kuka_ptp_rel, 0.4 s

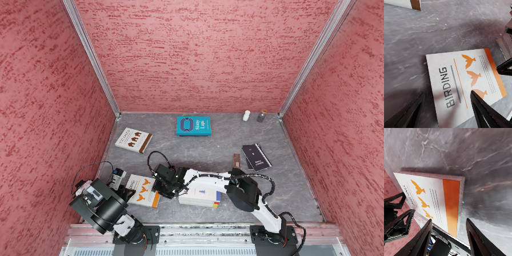R joints 69 131 103 -31 -10 84, 177 226 39, 3 52 -86, -21 -83 -51, 58. L joints 56 85 35 -49 42 77, 190 383 35, 49 -46 -74, -40 -87 28, 81. Camera -139 71 925, 63 -1 -77, 0 -100 1

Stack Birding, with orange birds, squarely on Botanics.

R: PTP_REL {A1 0.12, A2 0.12, A3 0.04, A4 -0.01, A5 0.04, A6 0.01}
R: GRIP(57.0)
L: PTP_REL {A1 0.18, A2 0.13, A3 0.08, A4 -0.15, A5 -0.06, A6 0.25}
L: GRIP(81.5)
